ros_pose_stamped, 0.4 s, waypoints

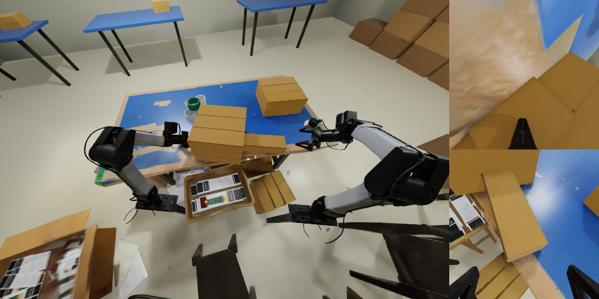R 355 -350 165, 35 72 -60, 92 -38 8, 95. L 399 260 41, 50 -58 -64, 76 -6 65, 0. Camera -84 3 717, 52 7 -85, 8 -100 -3
right_pose: {position: {x: 0.3547, y: -0.3496, z: 0.1649}, orientation: {x: -0.732, y: -0.514, z: -0.390, w: 0.217}}
right_gripper: {position: 0.0945}
left_pose: {position: {x: 0.3985, y: 0.2598, z: 0.0413}, orientation: {x: 0.728, y: 0.540, z: 0.033, w: 0.421}}
left_gripper: {position: 0.0000}

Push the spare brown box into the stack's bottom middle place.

right_pose: {position: {x: 0.3602, y: -0.3171, z: 0.1349}, orientation: {x: -0.625, y: -0.596, z: -0.432, w: 0.261}}
right_gripper: {position: 0.0946}
left_pose: {position: {x: 0.4041, y: 0.2402, z: 0.0433}, orientation: {x: 0.715, y: 0.550, z: 0.045, w: 0.428}}
